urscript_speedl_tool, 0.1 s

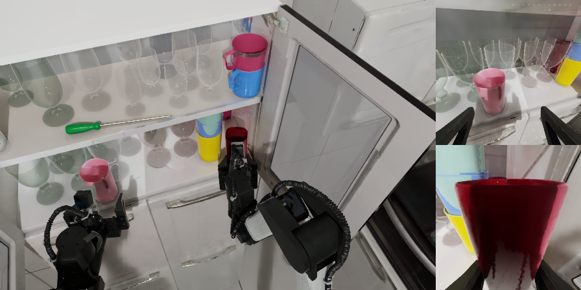R 56 764 544, 1 18 98, 100 -7 0, 58. L -280 718 387, -6 17 98, 100 -3 6, 87. Camera 866, 0 79 61, 100 0 0

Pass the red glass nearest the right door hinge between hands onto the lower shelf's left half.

speedl(in_tool([0.014, -0.073, -0.081, 0.70, -0.03, -0.10]), a=5) # right
rq_move(116) # right
speedl(in_tool([0.032, 0.050, -0.064, -0.51, 0.06, 0.05]), a=5) # left
rq_move(20) # left
